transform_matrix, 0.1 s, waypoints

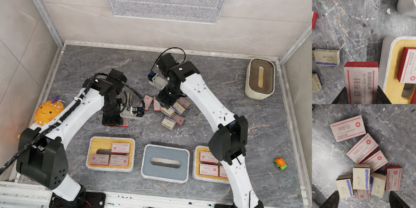R 410 1 109, 11 14 -98, 81 -58 1, 70. L 289 187 120, 0 -10 -99, -99 -11 1, 38. Camera -25 29 917, 45 2 -89, 9 -100 2
right matrix: 0.571 0.813 0.110 0.410 0.801 -0.582 0.142 0.001 0.180 0.007 -0.984 0.109; gripper: 0.070
left matrix: 0.110 -0.994 0.005 0.289 -0.988 -0.110 -0.104 0.187 0.104 0.007 -0.995 0.120; gripper: 0.038

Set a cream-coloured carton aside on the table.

right matrix: 0.589 0.804 0.078 0.401 0.797 -0.595 0.109 0.000 0.134 -0.002 -0.991 0.100; gripper: 0.071
left matrix: -0.020 -1.000 0.008 0.282 -0.989 0.019 -0.145 0.184 0.145 -0.011 -0.989 0.131; gripper: 0.022
